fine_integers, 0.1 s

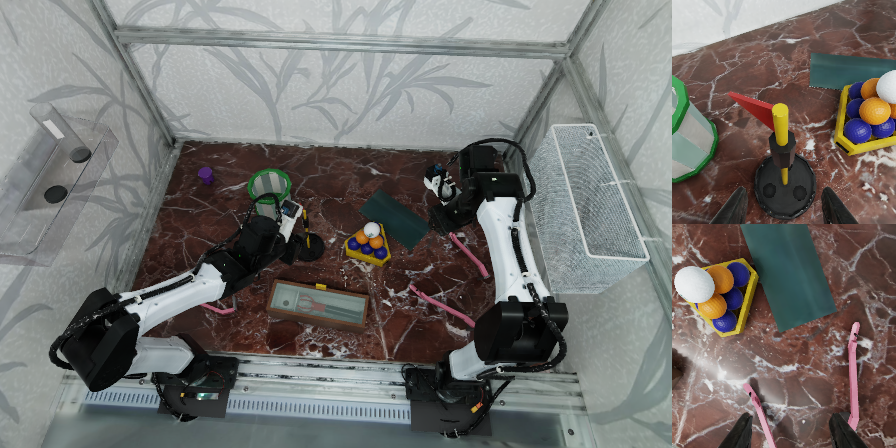R 334 -268 219, 29 16 -94, 50 -87 0, 45. L 322 81 155, 74 -42 -52, -49 -87 -1, 47. Camera -139 -43 972, 51 3 -86, 6 -100 0
33385,-26753,21935,-29130,-7845,-4971,4465,32152,8094,15513,24653,-6612,13813,4654

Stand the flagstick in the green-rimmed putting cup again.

33387,-26753,21945,-29134,-7832,-4967,4450,33768,7188,15479,24486,-6461,14089,4538
